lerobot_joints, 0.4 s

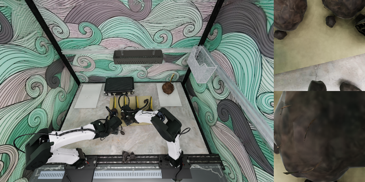R joints 49 111 64 -17 5 11, 299 10 21, 36 27 -89, 59 -81 -1, 19. L joints -56 77 42 -32 -22 -42, 214 103 84, 52 -8 -85, -17 -99 0, 20. Camera -128 -67 880, 65 0 -76, -1 -100 -1
{"right_j1.pos": 48.5, "right_j2.pos": 110.9, "right_j3.pos": 64.1, "right_j4.pos": -16.8, "right_j5.pos": 4.7, "right_j6.pos": 11.0, "right_grip.pos": 21, "left_j1.pos": -55.8, "left_j2.pos": 77.4, "left_j3.pos": 42.4, "left_j4.pos": -32.3, "left_j5.pos": -22.4, "left_j6.pos": -41.7, "left_grip.pos": 21}

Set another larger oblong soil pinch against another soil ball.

{"right_j1.pos": 48.5, "right_j2.pos": 111.4, "right_j3.pos": 64.2, "right_j4.pos": -15.4, "right_j5.pos": 5.0, "right_j6.pos": 10.7, "right_grip.pos": 18, "left_j1.pos": -55.8, "left_j2.pos": 77.4, "left_j3.pos": 42.4, "left_j4.pos": -32.3, "left_j5.pos": -22.4, "left_j6.pos": -41.7, "left_grip.pos": 15}
